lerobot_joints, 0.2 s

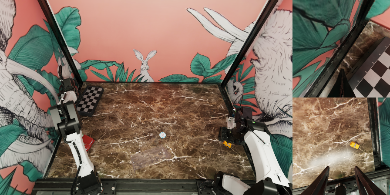R joints -15 63 53 -65 0 -1, 209 -359 141, 26 -7 -96, -25 -97 1, 60. L joints 23 134 106 -25 -7 -9, 539 555 52, 49 35 -80, 57 -82 -1, 0. Camera -124 67 878, 64 -1 -77, 0 -100 2
{"right_j1.pos": -14.5, "right_j2.pos": 63.1, "right_j3.pos": 53.4, "right_j4.pos": -65.0, "right_j5.pos": 0.1, "right_j6.pos": -1.1, "right_grip.pos": 64, "left_j1.pos": 23.0, "left_j2.pos": 134.5, "left_j3.pos": 106.2, "left_j4.pos": -24.8, "left_j5.pos": -7.4, "left_j6.pos": -8.8, "left_grip.pos": 0}

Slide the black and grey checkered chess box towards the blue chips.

{"right_j1.pos": -14.5, "right_j2.pos": 63.1, "right_j3.pos": 53.4, "right_j4.pos": -65.0, "right_j5.pos": 0.1, "right_j6.pos": -1.1, "right_grip.pos": 64, "left_j1.pos": 23.1, "left_j2.pos": 134.2, "left_j3.pos": 106.7, "left_j4.pos": -22.0, "left_j5.pos": -7.8, "left_j6.pos": -8.6, "left_grip.pos": 0}
